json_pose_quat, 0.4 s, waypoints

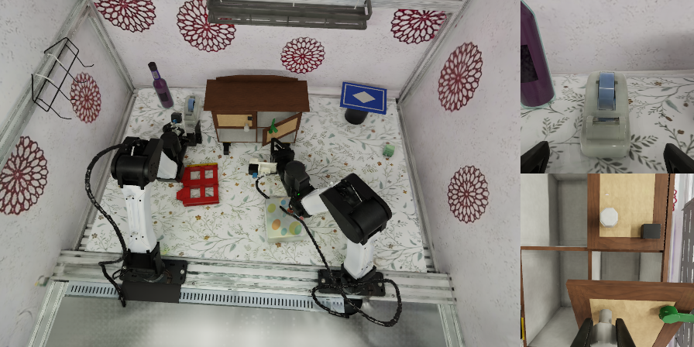R 407 -49 140, 93 38 -5, 5 1 100, 19. L 543 289 45, 99 -3 -14, -3 -100 0, 91. Camera -122 -21 935, 46 1 -89, 5 -100 1
{"right": {"position": [0.407, -0.049, 0.140], "rotation": [0.380, 0.409, 0.599, 0.574], "gripper": 0.019}, "left": {"position": [0.543, 0.289, 0.045], "rotation": [0.010, 0.756, -0.011, 0.654], "gripper": 0.091}}

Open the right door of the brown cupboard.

{"right": {"position": [0.371, -0.088, 0.140], "rotation": [0.325, 0.345, 0.641, 0.604], "gripper": 0.016}, "left": {"rotation": [0.010, 0.757, -0.011, 0.654], "gripper": 0.092}}
